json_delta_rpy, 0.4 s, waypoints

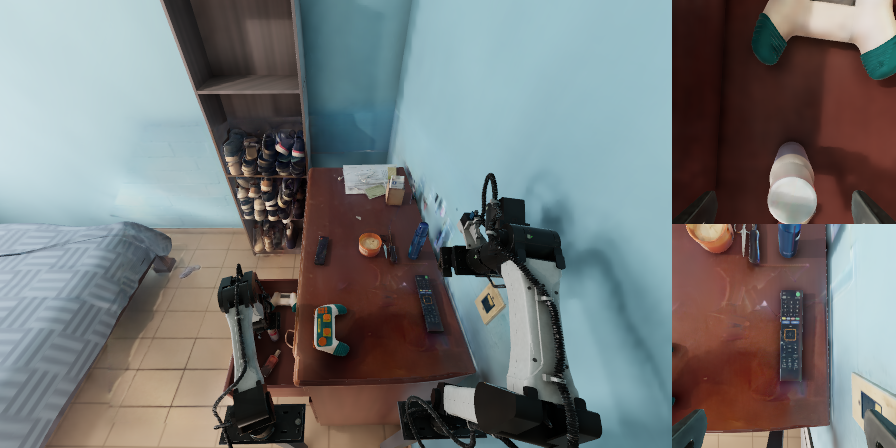R 270 -274 305, 45 1 -89, -3 -100 -2, 94. L 394 339 -286, 38 3 -93, 7 -100 -1, 80. Camera -96 43 839, 70 -1 -72, -2 -100 0

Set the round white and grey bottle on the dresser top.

{"right": {"position": {"x": -0.1, "y": 0.1, "z": 0.1}}, "left": {"position": {"x": -14.2, "y": -6.8, "z": -68.1}, "rotation": {"roll": -1.0, "pitch": 3.1, "yaw": -0.4}}}
